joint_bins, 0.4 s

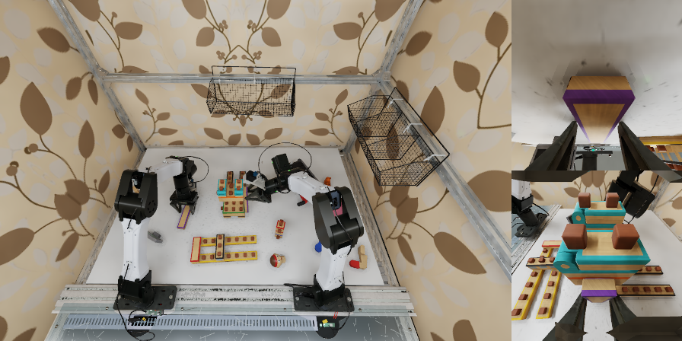R joints 19 107 73 -28 -55 -58, 346 -40 142, -3 87 -50, 100 3 0, 31. L joints -10 131 97 -75 2 -3, 341 240 14, -34 3 -94, -10 -99 1, 58. Camera -112 -76 867, 63 1 -78, 1 -100 0

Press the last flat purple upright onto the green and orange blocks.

128 128 128 128 128 128 16 128 126 126 130 126 128 20
